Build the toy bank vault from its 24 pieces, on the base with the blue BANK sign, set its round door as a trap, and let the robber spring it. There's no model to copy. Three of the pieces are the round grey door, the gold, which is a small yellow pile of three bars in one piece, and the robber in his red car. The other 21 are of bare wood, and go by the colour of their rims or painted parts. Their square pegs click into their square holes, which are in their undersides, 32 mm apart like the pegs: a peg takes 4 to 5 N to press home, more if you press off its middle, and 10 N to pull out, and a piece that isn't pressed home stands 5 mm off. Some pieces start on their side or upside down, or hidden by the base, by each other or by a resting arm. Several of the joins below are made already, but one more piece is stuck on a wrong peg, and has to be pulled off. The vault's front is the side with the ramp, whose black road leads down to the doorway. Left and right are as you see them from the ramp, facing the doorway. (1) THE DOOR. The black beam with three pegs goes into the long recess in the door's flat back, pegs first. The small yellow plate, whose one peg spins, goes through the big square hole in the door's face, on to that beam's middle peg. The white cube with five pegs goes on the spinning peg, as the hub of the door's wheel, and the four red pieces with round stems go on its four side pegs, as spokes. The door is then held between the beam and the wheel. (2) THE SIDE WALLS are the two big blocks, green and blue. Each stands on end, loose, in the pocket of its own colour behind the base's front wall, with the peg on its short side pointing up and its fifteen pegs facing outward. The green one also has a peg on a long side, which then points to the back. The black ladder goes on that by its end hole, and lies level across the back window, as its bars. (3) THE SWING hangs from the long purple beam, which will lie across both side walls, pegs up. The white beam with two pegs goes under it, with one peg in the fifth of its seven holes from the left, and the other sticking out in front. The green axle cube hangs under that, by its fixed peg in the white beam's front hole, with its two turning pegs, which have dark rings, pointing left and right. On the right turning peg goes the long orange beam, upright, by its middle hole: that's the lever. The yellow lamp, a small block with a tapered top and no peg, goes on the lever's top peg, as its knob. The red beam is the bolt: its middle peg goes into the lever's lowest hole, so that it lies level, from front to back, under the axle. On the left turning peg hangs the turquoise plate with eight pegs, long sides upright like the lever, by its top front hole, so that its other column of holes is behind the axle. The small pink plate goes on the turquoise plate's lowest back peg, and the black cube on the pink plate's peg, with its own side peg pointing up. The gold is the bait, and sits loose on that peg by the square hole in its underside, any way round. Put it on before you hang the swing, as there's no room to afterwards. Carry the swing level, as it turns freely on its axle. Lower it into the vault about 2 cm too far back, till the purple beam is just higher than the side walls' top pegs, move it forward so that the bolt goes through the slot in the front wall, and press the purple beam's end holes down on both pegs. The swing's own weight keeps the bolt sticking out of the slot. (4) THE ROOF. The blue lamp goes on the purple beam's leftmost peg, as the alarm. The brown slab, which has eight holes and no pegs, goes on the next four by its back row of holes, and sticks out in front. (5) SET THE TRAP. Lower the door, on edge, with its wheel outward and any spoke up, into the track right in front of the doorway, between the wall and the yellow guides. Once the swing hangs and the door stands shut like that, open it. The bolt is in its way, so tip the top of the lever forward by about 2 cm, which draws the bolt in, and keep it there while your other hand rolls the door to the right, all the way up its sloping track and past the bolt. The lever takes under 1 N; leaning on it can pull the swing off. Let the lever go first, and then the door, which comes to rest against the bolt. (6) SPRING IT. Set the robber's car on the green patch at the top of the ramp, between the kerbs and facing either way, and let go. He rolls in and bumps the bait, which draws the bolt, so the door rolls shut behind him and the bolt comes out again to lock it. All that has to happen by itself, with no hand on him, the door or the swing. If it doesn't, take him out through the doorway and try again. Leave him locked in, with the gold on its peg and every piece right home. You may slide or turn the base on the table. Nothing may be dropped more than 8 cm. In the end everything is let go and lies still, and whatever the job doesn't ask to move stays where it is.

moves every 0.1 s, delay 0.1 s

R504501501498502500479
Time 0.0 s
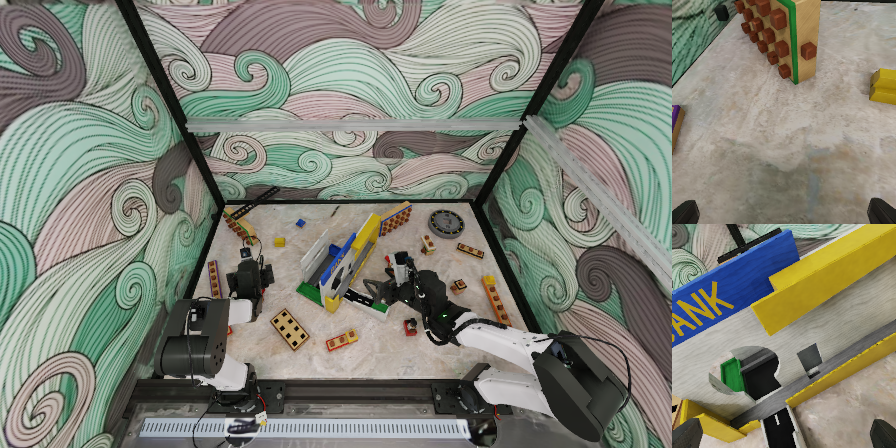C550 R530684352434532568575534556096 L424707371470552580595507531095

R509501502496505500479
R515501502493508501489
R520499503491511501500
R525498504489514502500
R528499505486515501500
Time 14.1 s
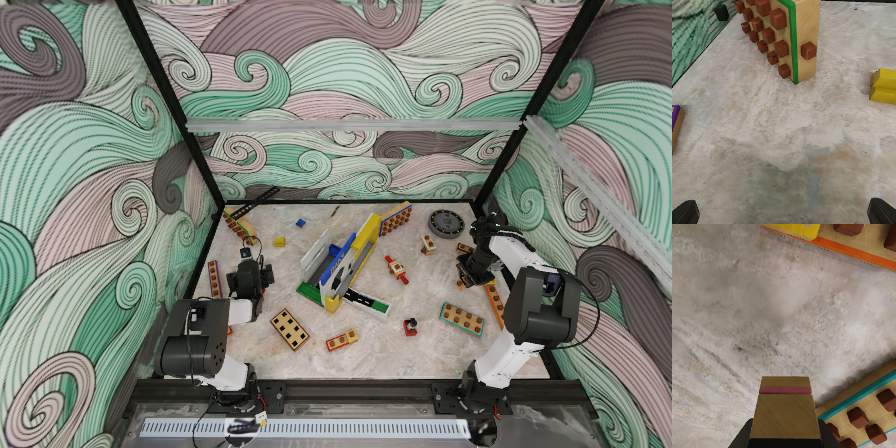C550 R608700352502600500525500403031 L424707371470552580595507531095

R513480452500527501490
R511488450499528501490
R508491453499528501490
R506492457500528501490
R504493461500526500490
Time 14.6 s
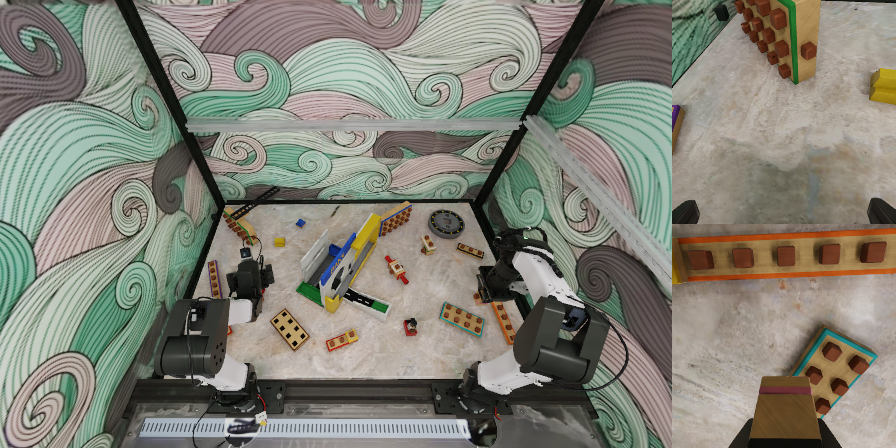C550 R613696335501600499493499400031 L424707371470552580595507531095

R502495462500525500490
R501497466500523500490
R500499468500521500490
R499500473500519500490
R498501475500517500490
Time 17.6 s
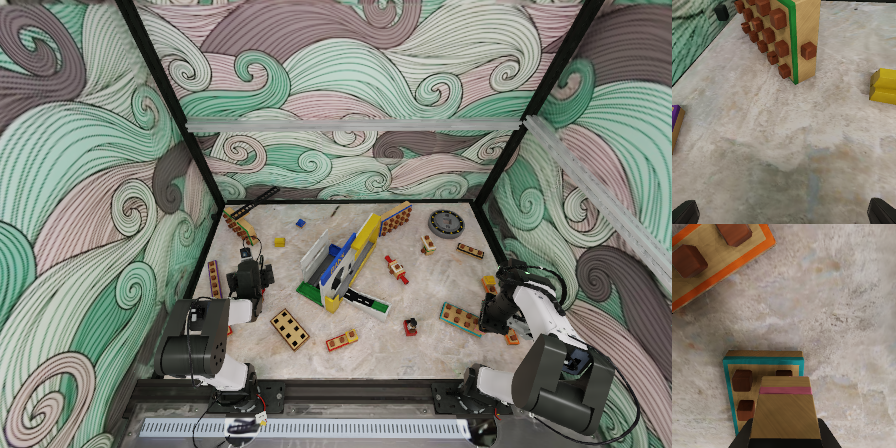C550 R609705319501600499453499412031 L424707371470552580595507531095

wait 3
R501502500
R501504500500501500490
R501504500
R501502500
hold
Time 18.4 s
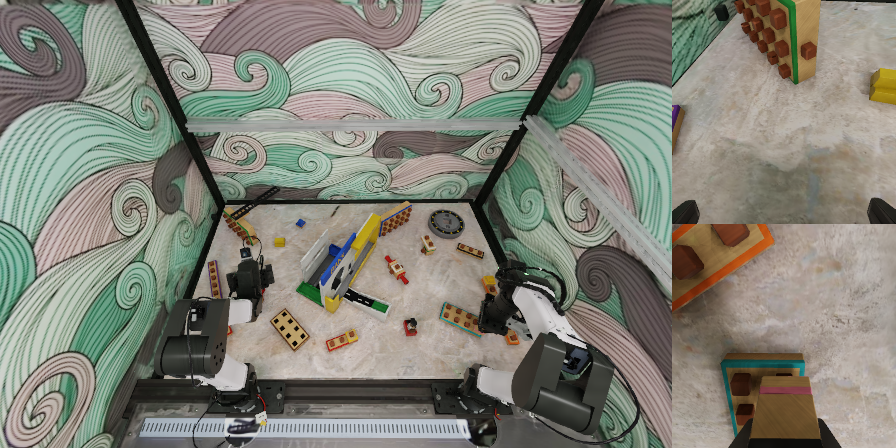C550 R609706319501600499452499412031 L424707371470552580595507531095

hold
hold
R502501500
R502502501
R501502501
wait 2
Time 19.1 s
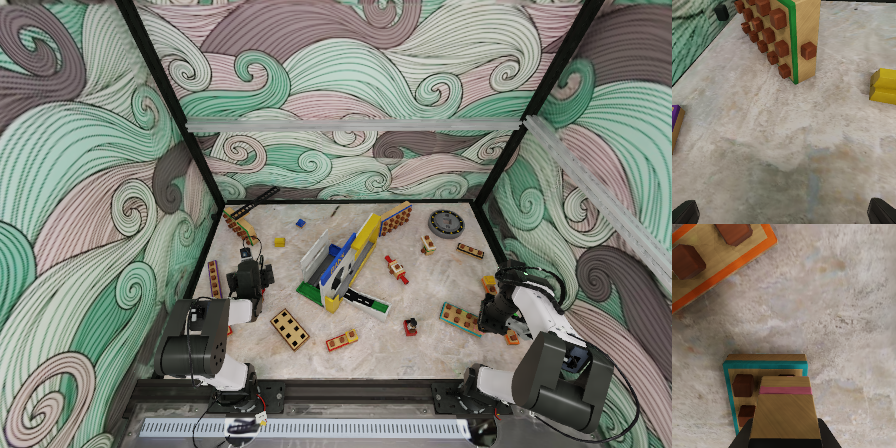C550 R609707320501600499452499412031 L424707371470552580595507531095

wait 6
R500502499
R500503499
R500504499
R500504500
R500504500
R500504499499500500490
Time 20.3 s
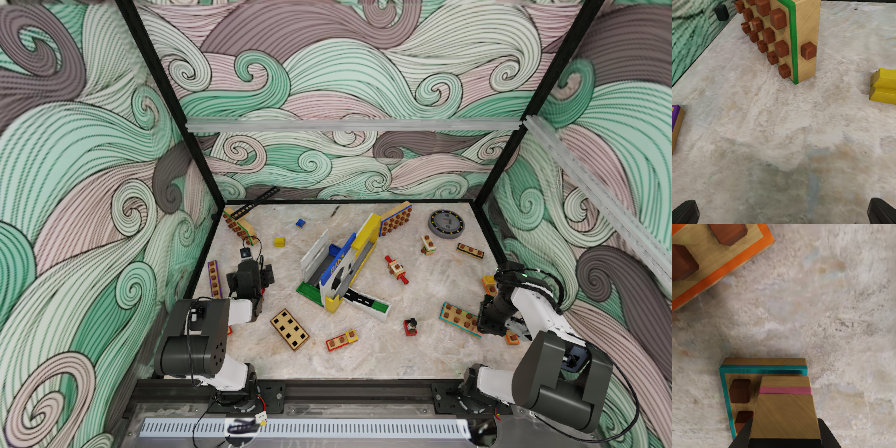C550 R609708320501600499452499412031 L424707371470552580595507531095

R499505498
R499506497498500501490
R499508496
R498508495497500501490
R498508494497500501490
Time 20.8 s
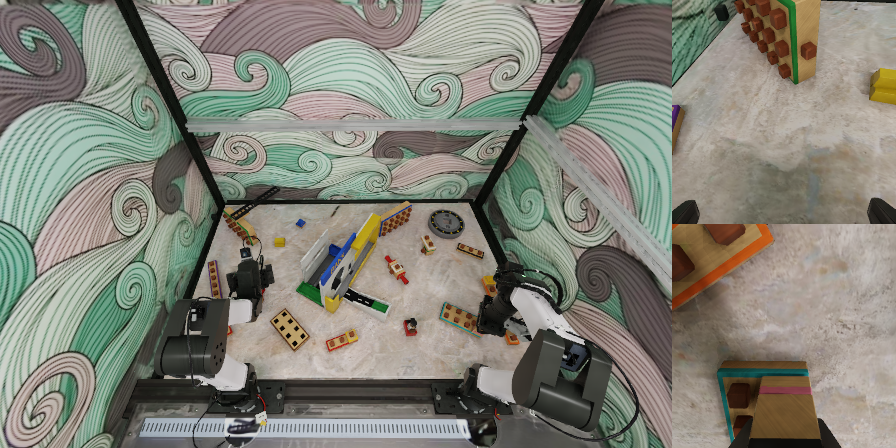C550 R609709319501600498452499412031 L424707371470552580595507531095

R497508494496500502490
R497508494496500501490
R497508494496500501490
R498506496498500501490
R500504497
R501502499499501500490
R501500501500500500490
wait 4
R501500501500500500524
R501500501500500500524
R500500501500500500521
R500499501
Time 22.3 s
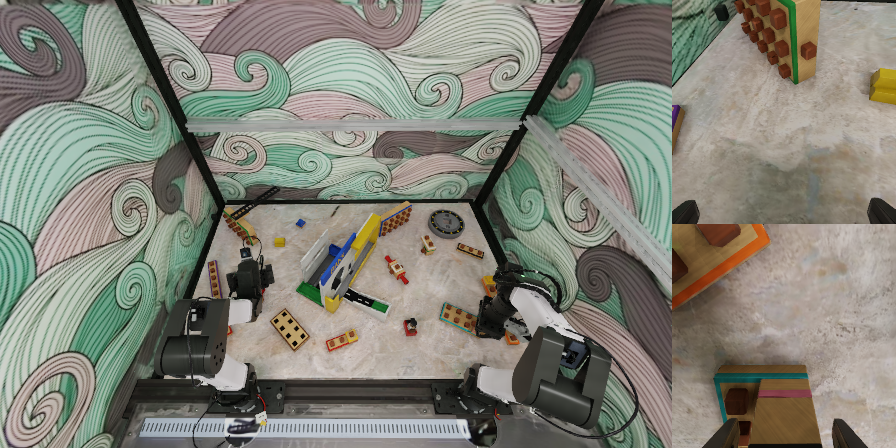C550 R609710319501600497452498412053 L424707371470552580595507531095

R500498502
R500498501
R500498501
R500498501
R500498501
R500498501
R500498501
R500498501
R500498501
R500498501
R500498500
R500498501
R500498500
R500498500
R500498501
R499484500
R500469500
R496457504501494500522
R490453504500489500522
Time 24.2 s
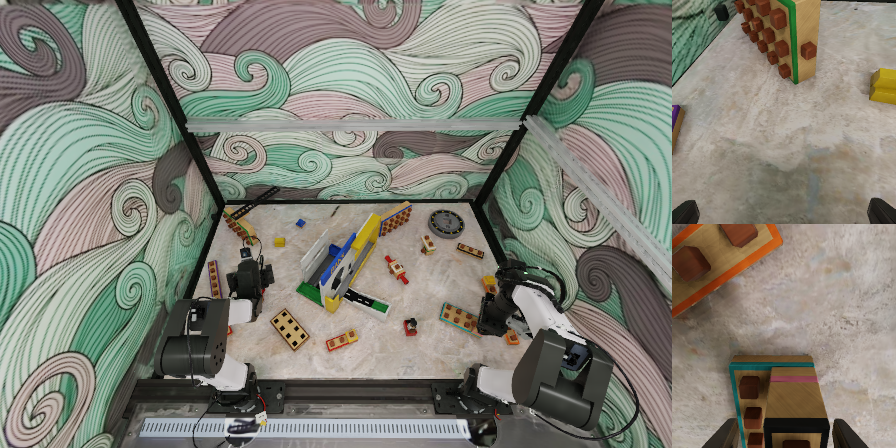C550 R610705321502600500452501412058 L424707371470552580595507531095

R483467504498481501513
R479479504497476502500
R478489505498473502500
R478492508499472502500
R477493512500471502500
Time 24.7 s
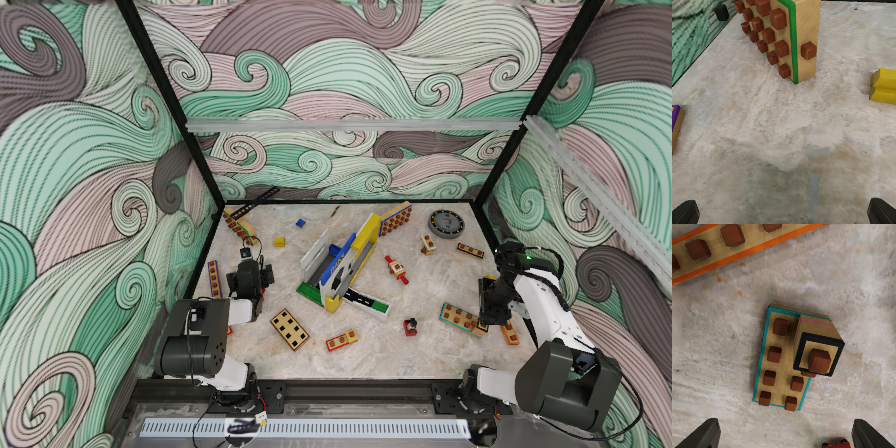C550 R606693326503600503474504403076 L424707371470552580595507531095

R476493514501471502500
R475494514501471502500
R474495514502471502500
R473495513502471502500
R472496514502470502500
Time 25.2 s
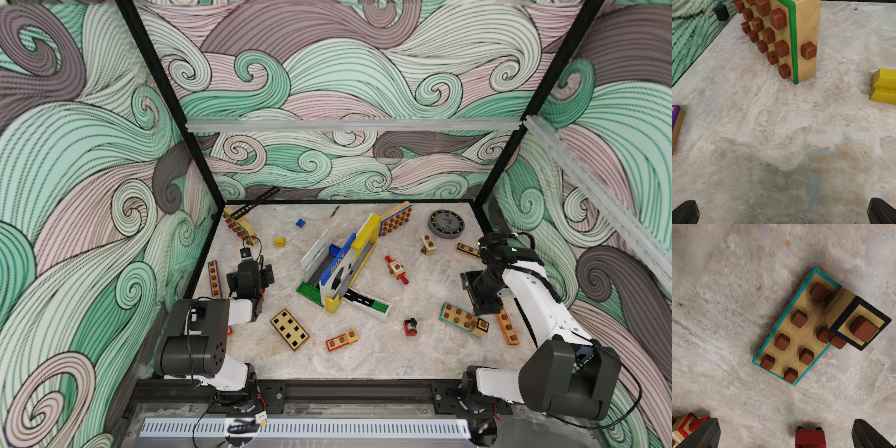C550 R598691332501600506510506401076 L424707371470552580595507531095

R472495514503470502500
R471496514503471502500
R470496514504471502500
R469496515505471502500
R469496514505471502500
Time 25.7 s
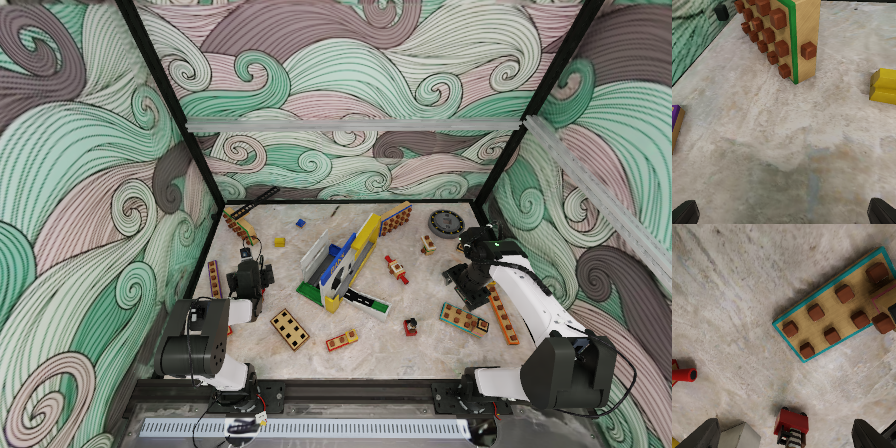C550 R588689336499600508544508411076 L424707371470552580595507531095

R468496514505471502500
R468496513505470502500
R467497512505470503500
R467497510505470503500
R466497509505470503500
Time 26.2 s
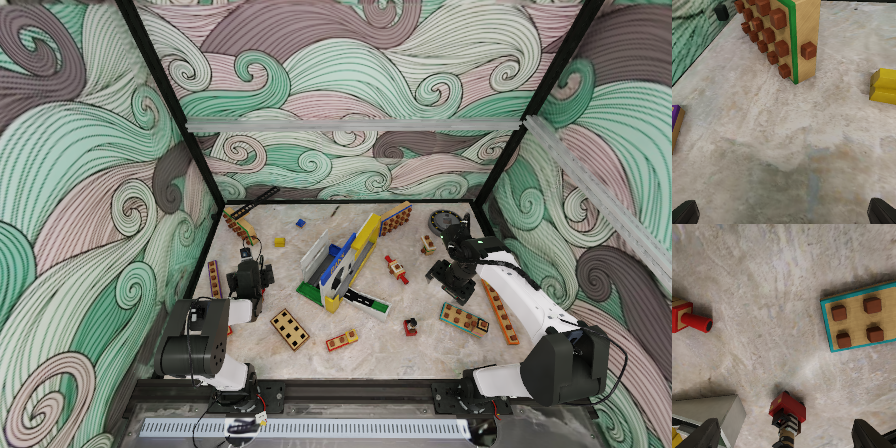C550 R578688339495599511573511432076 L424707371470552580595507531095

R465497508505470502500
R465497508505470502500
R465497506505470502500
R465497505505470503500
R465498504505470503500
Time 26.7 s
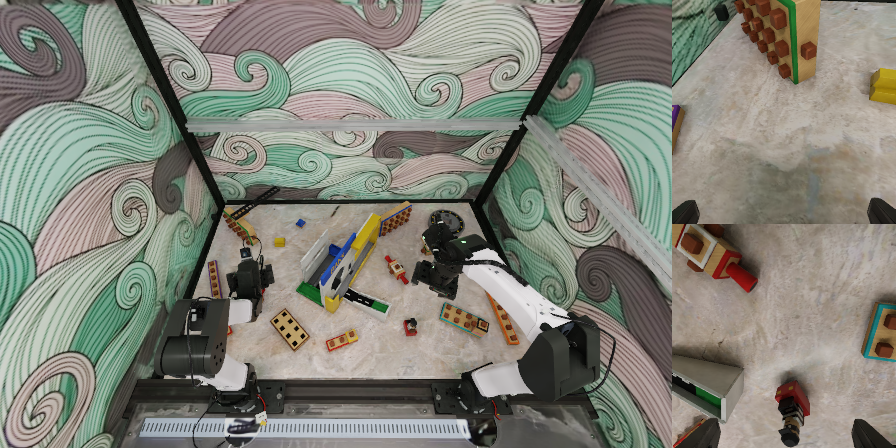C550 R567687341491599513592513463076 L424707371470552580595507531095

R466498503505470503500
R466498502505470503500
R465498501505470503500
R465498500505470503500
R465499499504470503500
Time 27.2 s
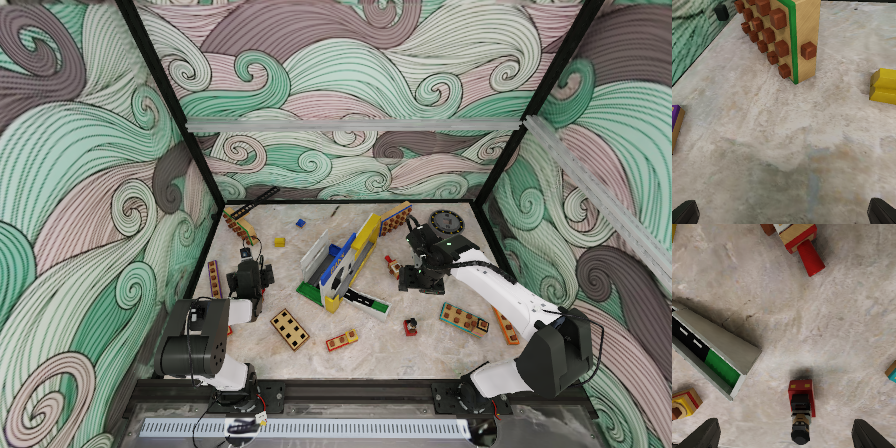C550 R556687340487598513599513502076 L424707371470552580595507531095

R466499498504470503500
R467500497504470503500
R467500496504470504500
R468500495504469504500
R468500494504469504500
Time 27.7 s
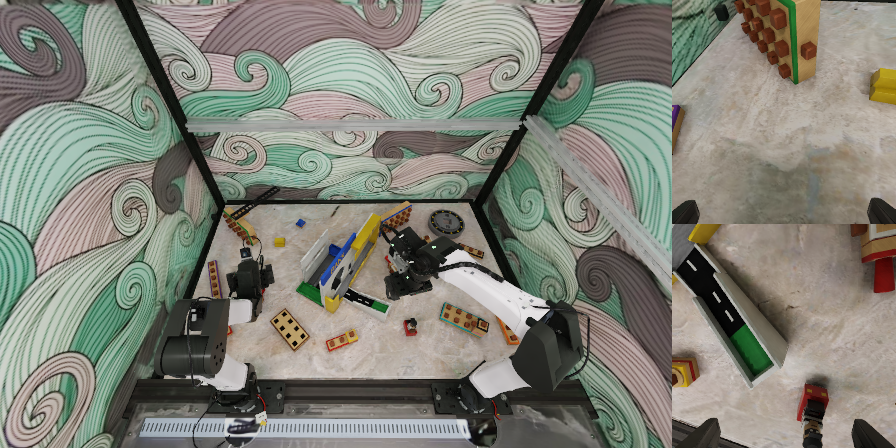C550 R546688338483598510592512537076 L424707371470552580595507531095

R468501493504469504500
R468501492504469504500
R469502492504469504500
R470502492504469504500
R471502491504469504500
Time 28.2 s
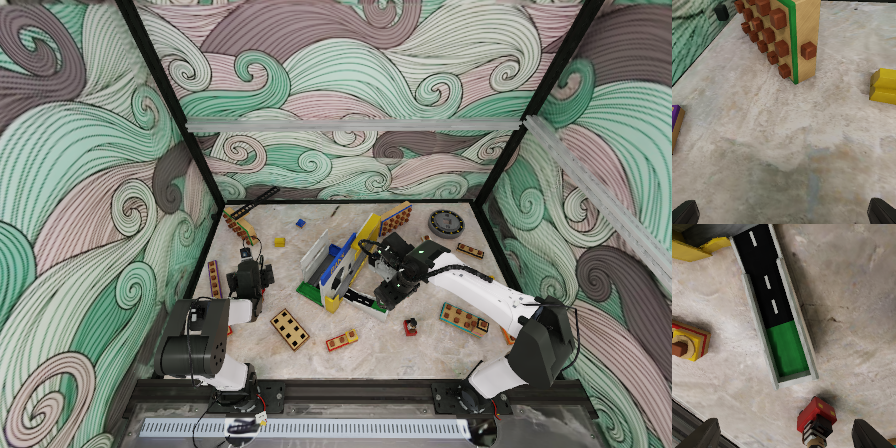C550 R538689335481598508575509565076 L424707371470552580595507531095

R471503490503469504500
R472503489503469504500
R472504489503469504500
R473504488503469504500
R473504487503468505500
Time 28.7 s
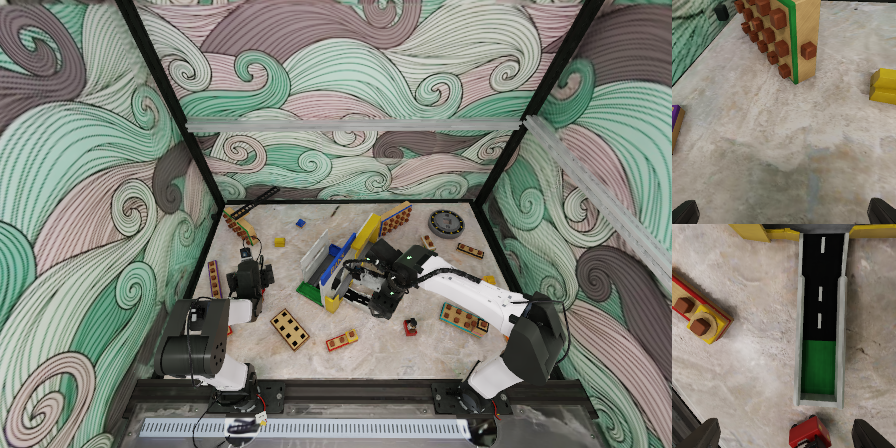C550 R531691331480598504544506589076 L424707371470552580595507531095

R474504487502468505500
R474505486502468505500
R474505485502469505500
R474506484502469505500
R474506483502469505500
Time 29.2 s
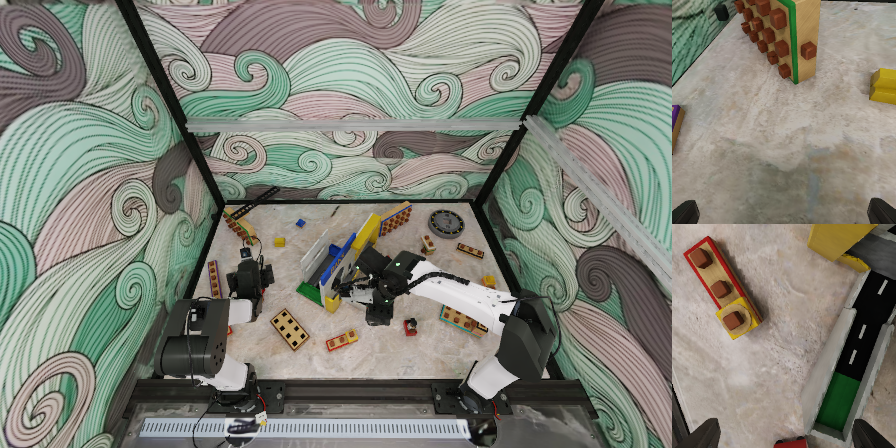C550 R524694327479598500509502600076 L424707371470552580595507531095

R475508483501469505500
R475509482501469505500
R477510483500471505500
R478510484500475505500
R483508487499482505500
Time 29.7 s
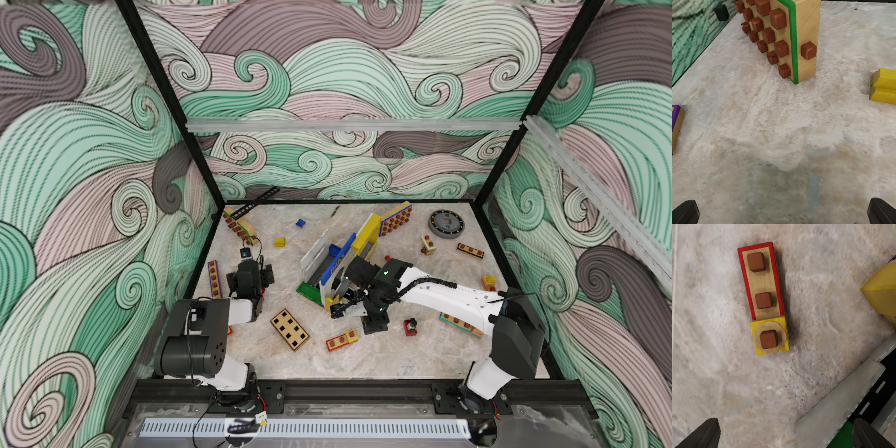C550 R518697322479598496475499597076 L424707371470552580595507531095

R486509489498488505500
R488511491497493504500
R490514491496495503500
R490516490496496502500
R491516490496496502500
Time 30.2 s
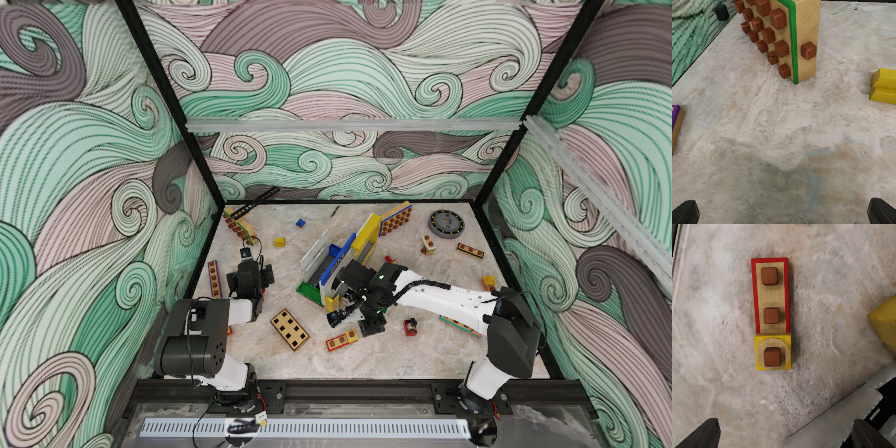C550 R516699321477597496468496595076 L424707371470552580595507531095

R491515490496497503500
R492513491496497503500
R493510491496497503500
R493508491495498502500
R493507491495498502500
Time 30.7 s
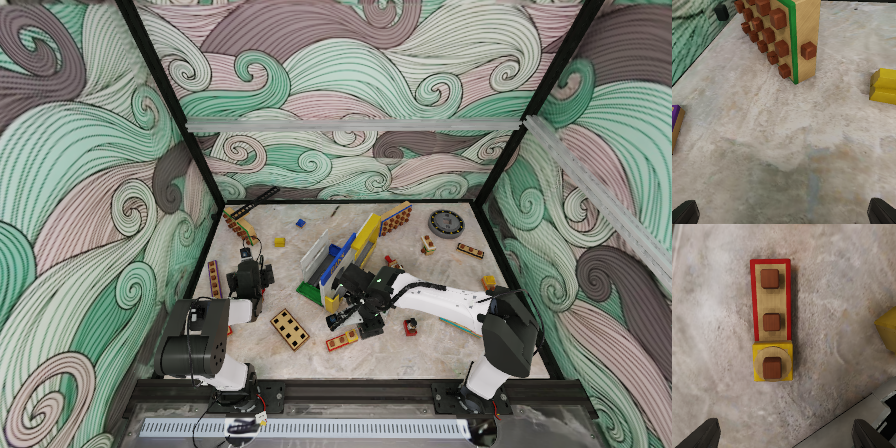C550 R515702321477597496467496594076 L424707371470552580595507531095

R494507491495498502500
R494505490495498502500
R494505490495498502500
R494505490495498502500
R494505491495498502500
R494505491495498502500
R494505490495498502500
R494505491495498502500
R494505491495498502500
R494504491495498502500
R494504491495498502500
R494504491495498502500
R494504491495498502500
R494504491495498502500
R495503492496498502500
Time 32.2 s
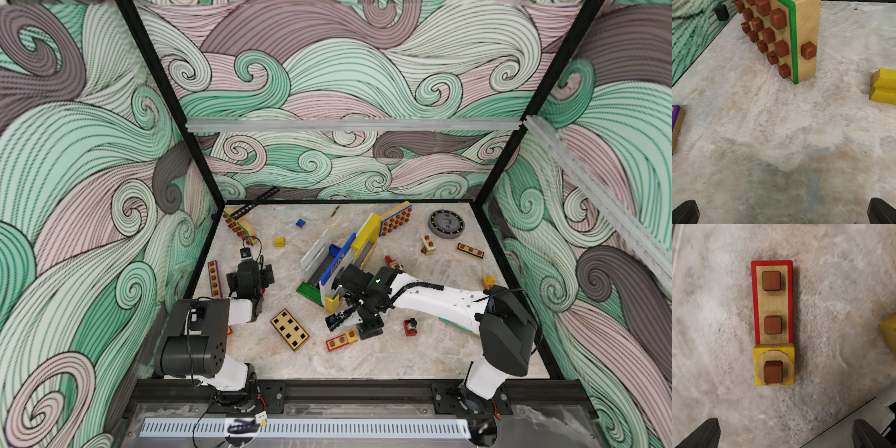C550 R514703320477597495467497594076 L424707371470552580595507531095

R496502494498498502500
R498501497
R499501498
R500501498
R501501498
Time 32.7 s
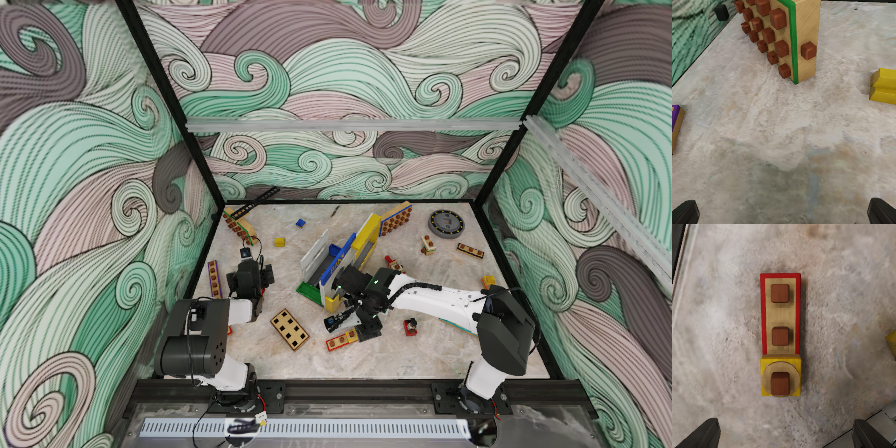C550 R513703319475597492465499594076 L424707371470552580595507531095

R499506498
R498510497
R496514496
R496516496499500501500
R495517497
R495517498
R495515499
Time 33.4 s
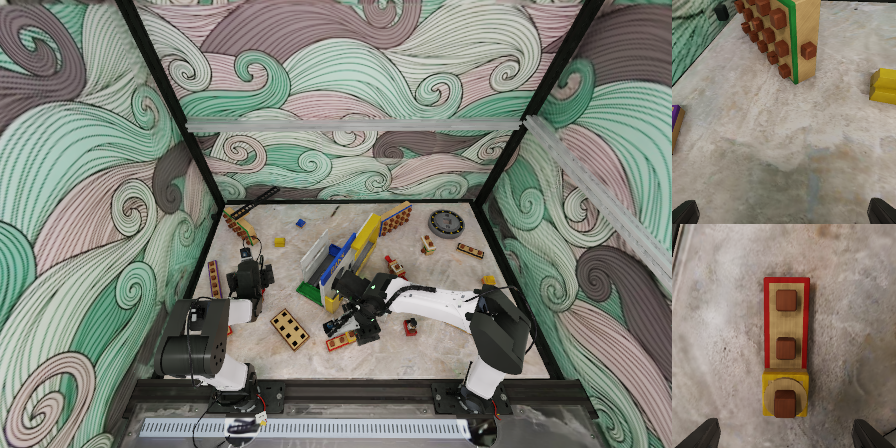C550 R512708318475596491464499593076 L424707371470552580595507531095

R496510500
R497509500
R497509499
R498510498
R499510498
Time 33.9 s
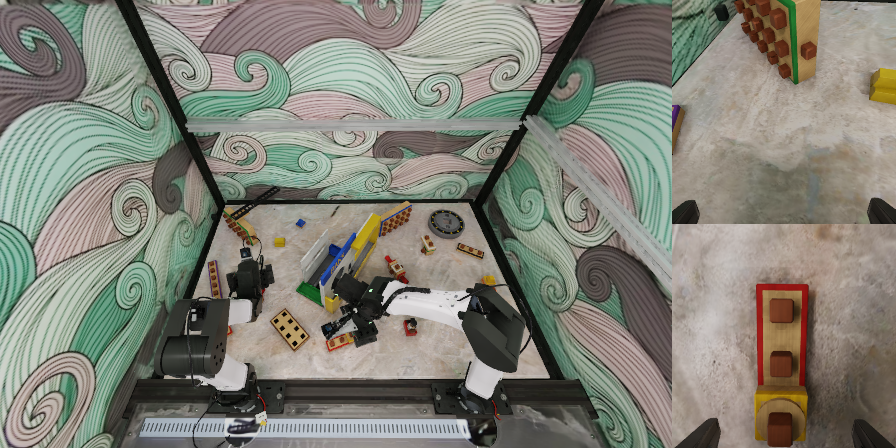C550 R511711318474596492464498593076 L424707371470552580595507531095

R499509498
R499508499
R499507499
R500505499
R501504498
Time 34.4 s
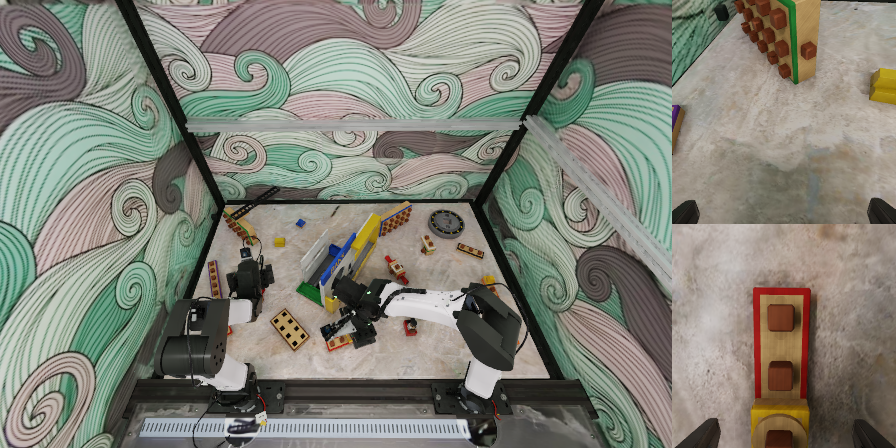C550 R510713318474596492464498593076 L424707371470552580595507531095

R501503498
R502503498
R502503498
R502503498
R502503498
R502503498
R501502499
hold
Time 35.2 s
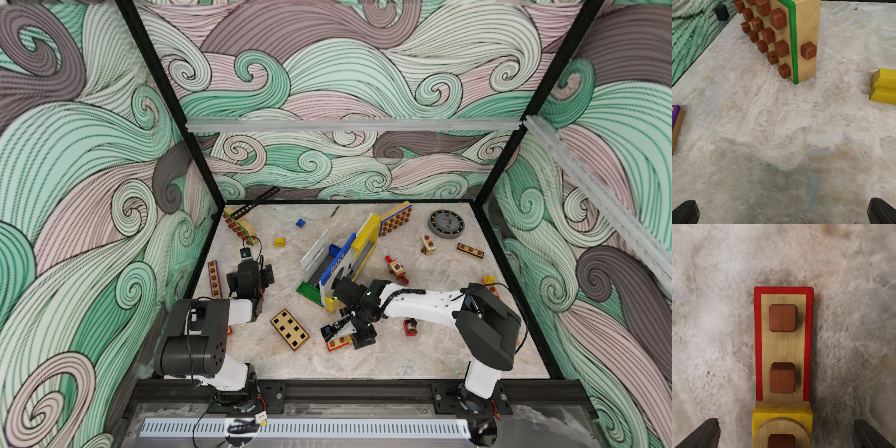C550 R510714317474596492464499593076 L424707371470552580595507531095

R500501499500501500460
R500501499500501500460
R500501499500501500460
R501501500499501499464
R501501500499501499470
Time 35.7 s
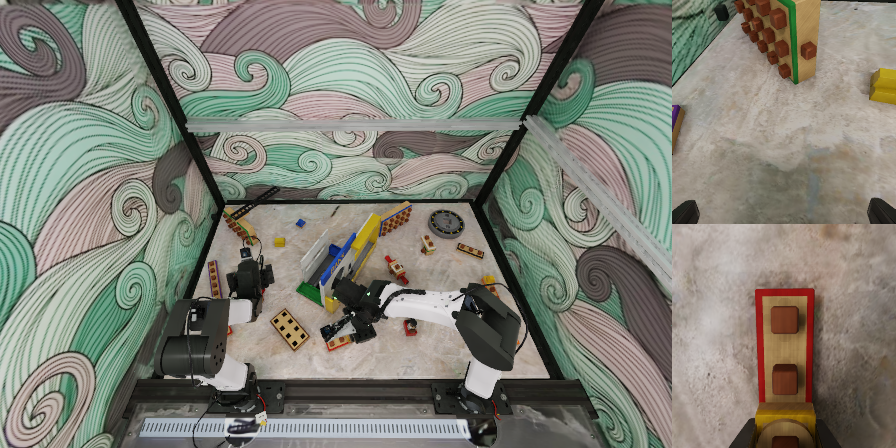C550 R510714317474596492464498593030 L424707371470552580595507531095

R501501500500500499471
R501501500500500499471
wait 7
R501492500 L502495504501502499479
R500484500 L503489508502505499479
R500470502500501501490 L508480514503509498489
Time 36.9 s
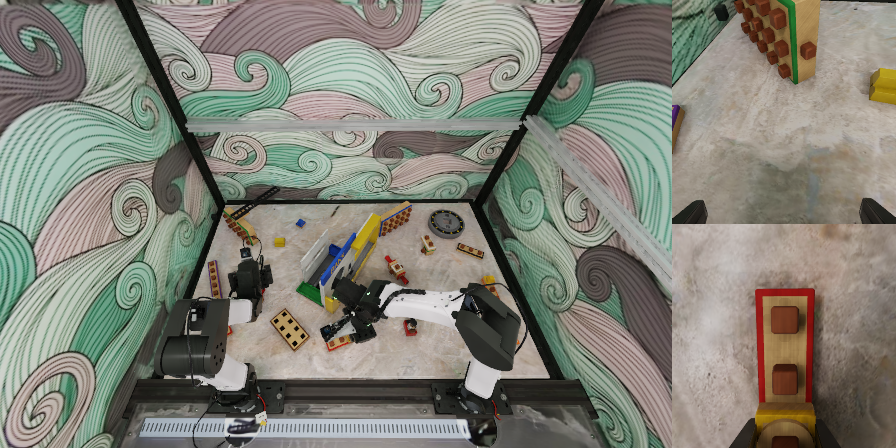C550 R510714317475596491464499593030 L424707371471552580595506531080

R500459504 L511470520505513498500
R501450505502500509490 L514458523508517498500
R503443505504500516490 L516454523509520498500
R505442504505499522490 L520449520509523499500
R505446504505497526490 L523446518509525500500
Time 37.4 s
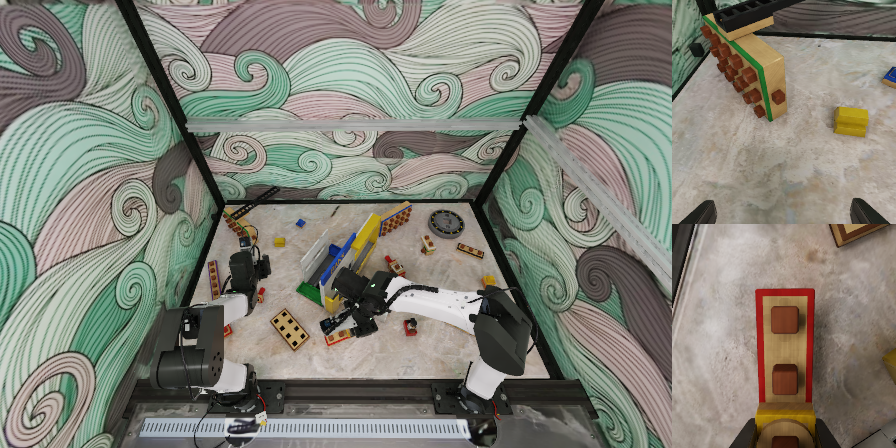C550 R510699318467594494465494594030 L428694379487545588599501514075

R503454504504496527490 L525442514510526501500
R499457505505495529490 L525440509511527502500
R496456505506495531490 L527442503511527502500
R494454505507494532490 L529443499511527503500
R493451505508494533490 L532446495512527503500
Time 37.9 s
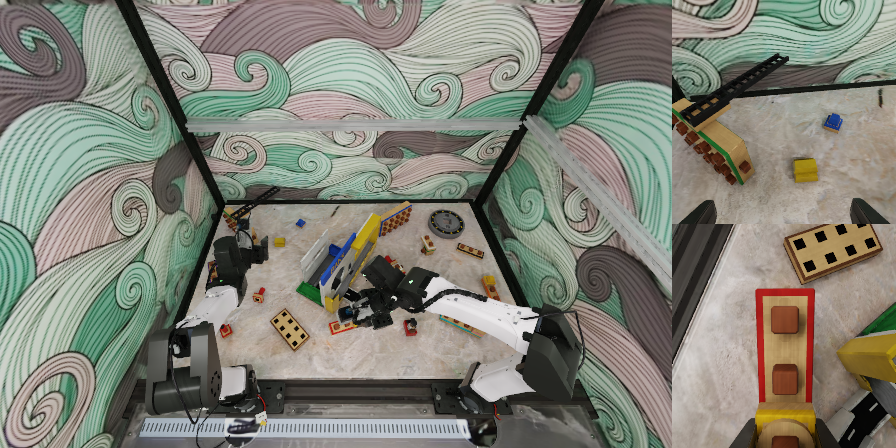C550 R513688319444583495468483593030 L434674383510533594599501489075

R493451506509494533490 L534448493513527503500
R494451505509494533490 L537452489514527503500
R495449505510494533490 L540453486514527503500
R496448504510493534490 L540455483515527502500
R497447504511493534490 L541455481516527502500
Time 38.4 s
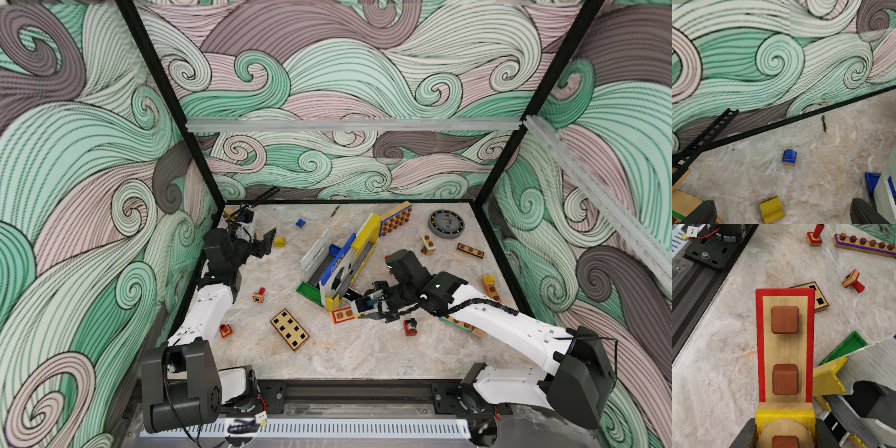C550 R514676322421561498474469591030 L445658381537520591592507462075

R497447503511493534490 L542458479517527502500
R498446502511494533490 L543459477518527502500
R499446501510494531490 L545461474519527502500
R500447501510495530490 L545463472520527502500
R501450501510496528490 L545469468519527502500
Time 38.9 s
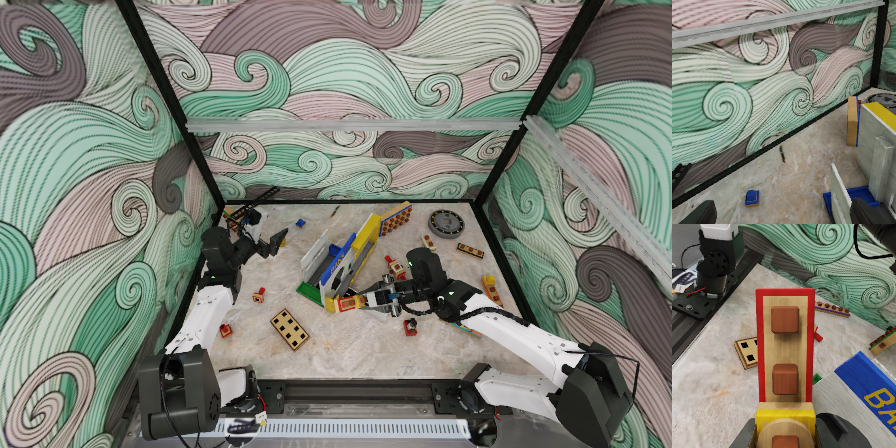C550 R514665324406533498483457589030 L459648375561507579578514438075

R502453500510496526490 L544475466518527502500
R504454500510497523490 L543484462516527502500
R505455499511497522490 L542490460515527501500
R505460499510498519490 L540494457514526501500
R505465498509498518490 L538496456514526501500
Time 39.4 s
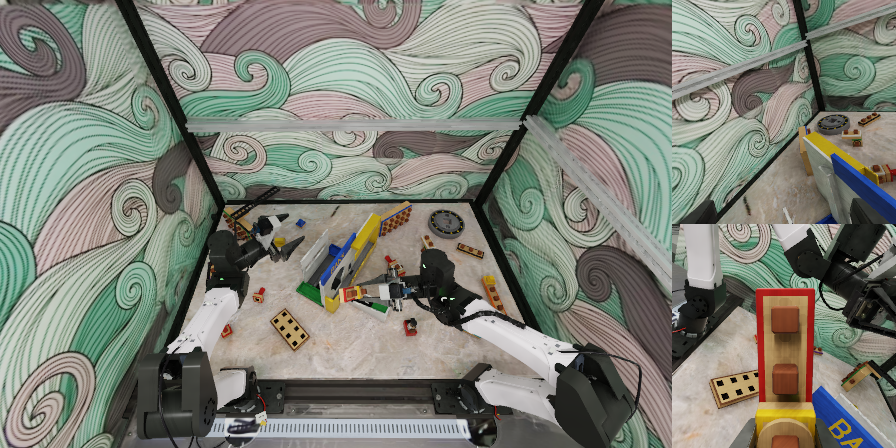C550 R514656325401510496492451587030 L474642365583495556555528421075

R505471499508499513490 L527497467510519500500
R505475500507499512490 L524499466510519500500
R506476500507500511490 L524502464509520501500
R506480500506500509490 L521505469506517501500
R506481500506501509490 L521507466506518502500
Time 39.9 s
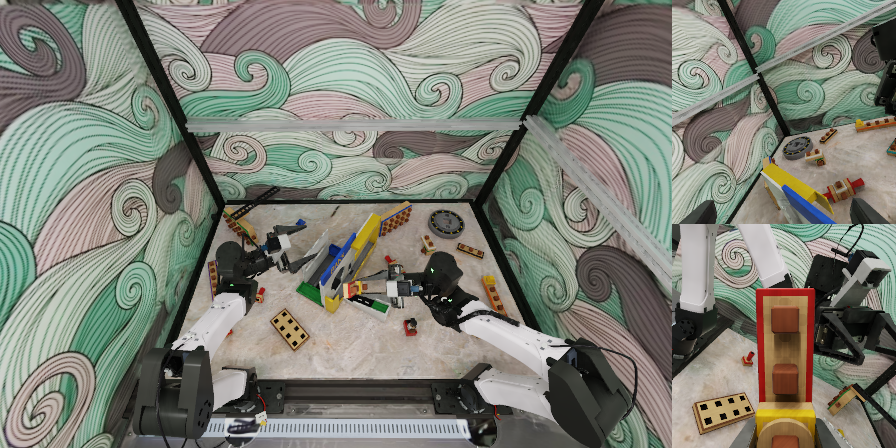C550 R514650325400498494496447585030 L485641352594489533534540415075

R506481500506501509490 L521508463506519502500
R506484500505501508490 L516509470504515502500
R506485500505501508490 L515510469504515502500
R506484500505501508490 L515511468505515502500
R506486500505502506490 L513510474503513502500
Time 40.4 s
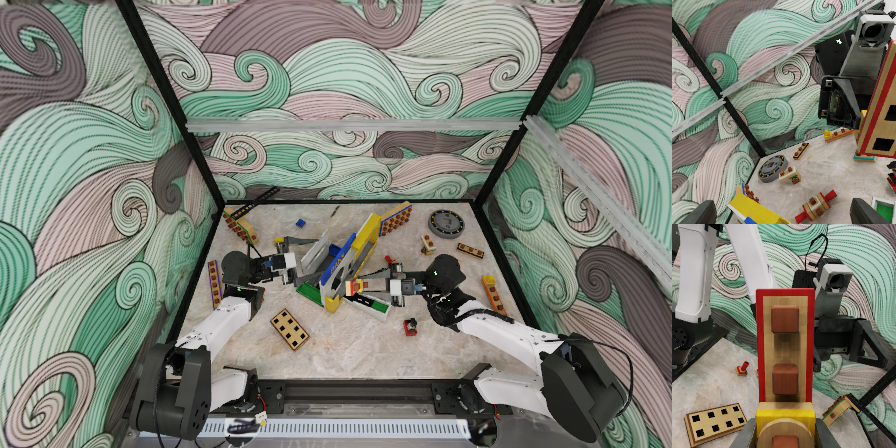C550 R514647325401492493498446584030 L491642341598489513517549414075

R506486500505502506490 L511510474503513502500
R506486500505502506490 L509509476503512502500
R507487500505502506490 L509510477502511502500
R506489500504502505490 L509510480501510503500
R506490500504502504490 L509509483500508502500
